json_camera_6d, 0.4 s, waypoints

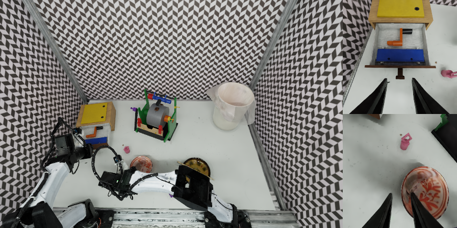R -201 291 820, -14 5 99, 86 -49 14, 37. L -435 179 858, -9 -1 100, 99 -13 9, 50. Camera 887, -1 -63 -78
{"right": {"position": [-0.201, 0.291, 0.820], "rotation": [-0.492, -0.870, -0.022, 0.860, -0.490, 0.144], "gripper": 0.037}, "left": {"position": [-0.435, 0.179, 0.858], "rotation": [-0.130, -0.991, -0.020, 0.987, -0.131, 0.090], "gripper": 0.050}}

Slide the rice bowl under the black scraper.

{"right": {"position": [-0.203, 0.297, 0.839], "rotation": [-0.498, -0.867, -0.015, 0.857, -0.495, 0.141], "gripper": 0.037}, "left": {"position": [-0.436, 0.179, 0.854], "rotation": [-0.127, -0.992, -0.021, 0.988, -0.128, 0.086], "gripper": 0.050}}
